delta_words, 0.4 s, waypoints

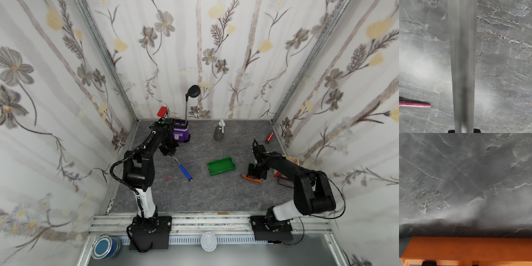R 332 856 355, -6 100 3, 94 7 -33, 7. L -159 776 463, 11 99 -1, 81 -9 58, 11. Camera 897, 1 78 63, 100 -1 0

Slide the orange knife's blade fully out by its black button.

R left 2 down 13 tipaway 0 close 1 L left 3 down 9 away 5 tipnear 3 ccw 1 tipright 3 close 11
